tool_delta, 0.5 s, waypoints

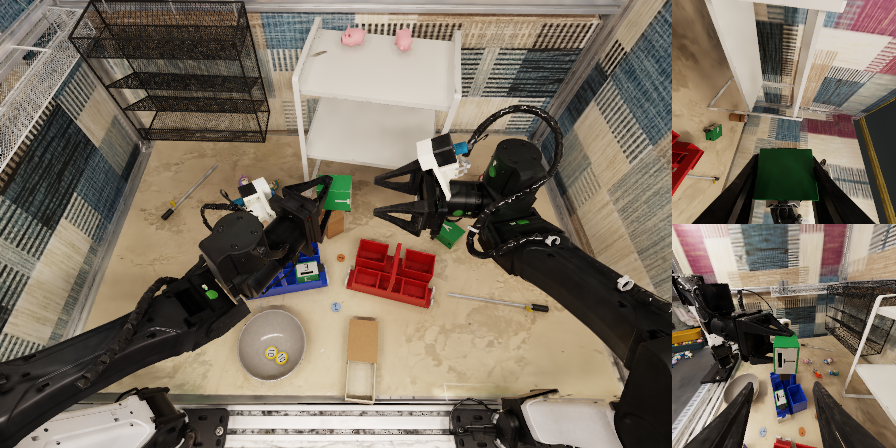R 69 440 317, -100 2 8, 8 8 99, 62. L -21 444 325, 58 6 82, -4 -99 10, 46. Camera 744, -1 86 52, 100 1 0

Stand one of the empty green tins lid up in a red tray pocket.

R509505532497499501501 L500498501501500501489
